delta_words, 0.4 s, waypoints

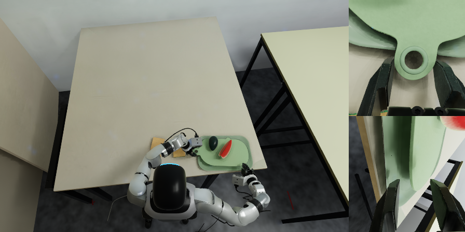R 387 1104 319, -9 55 83, -6 -83 55, 35. L 132 1130 415, 56 83 -7, 7 -13 -99, 43. Camera 1154, 1 87 50, 100 -1 0

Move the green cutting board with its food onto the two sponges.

R right 0 close 1 L right 2 up 2 tipaway 1 tipright 1 close 43
